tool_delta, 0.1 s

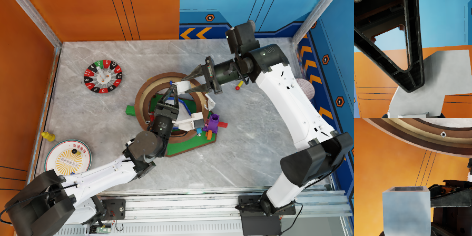R 33 537 308, -91 40 -13, 27 31 -91, 30. L -8 542 293, 28 -18 94, -7 97 21, 37. Camera 837, 0 93 36, 100 0 0

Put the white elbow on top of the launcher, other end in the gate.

R500500500500500500470 L500500500501500501513
